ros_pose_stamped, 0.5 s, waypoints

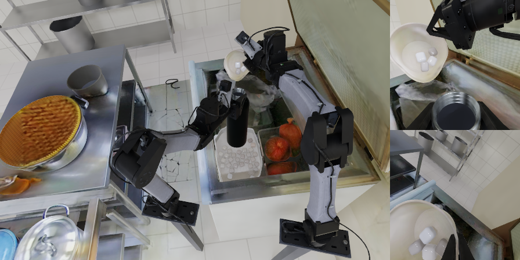R 551 29 467, 77 55 -33, 64 -61 47, 4. L 400 44 397, 89 -45 -6, -44 -89 4, 51. Camera -203 -19 1044, 53 24 -81, 21 -97 -14
right_pose: {position: {x: 0.5512, y: 0.0290, z: 0.4666}, orientation: {x: -0.688, y: -0.438, z: -0.578, w: 0.030}}
right_gripper: {position: 0.0043}
left_pose: {position: {x: 0.3995, y: 0.0442, z: 0.3972}, orientation: {x: 0.712, y: -0.152, z: 0.663, w: 0.172}}
left_gripper: {position: 0.0515}

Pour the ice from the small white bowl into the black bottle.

right_pose: {position: {x: 0.5123, y: 0.0247, z: 0.5191}, orientation: {x: -0.620, y: -0.439, z: -0.650, w: -0.019}}
right_gripper: {position: 0.0000}
left_pose: {position: {x: 0.3965, y: 0.0426, z: 0.3839}, orientation: {x: 0.711, y: -0.157, z: 0.659, w: 0.190}}
left_gripper: {position: 0.0302}
